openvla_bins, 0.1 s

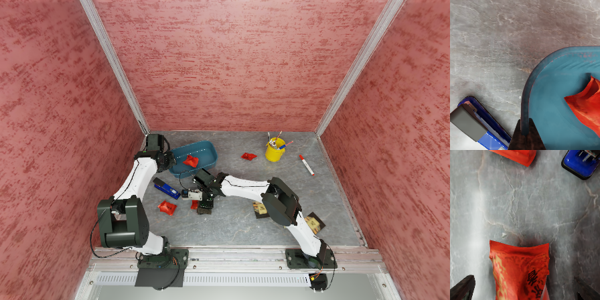R -121 261 880, -45 57 68, -3 -78 63, 91. L -272 65 876, -3 14 99, 93 -37 8, 3. Camera 884, 1 -62 -78

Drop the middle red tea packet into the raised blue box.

128 129 129 128 128 128 255 128 128 128 128 128 128 0
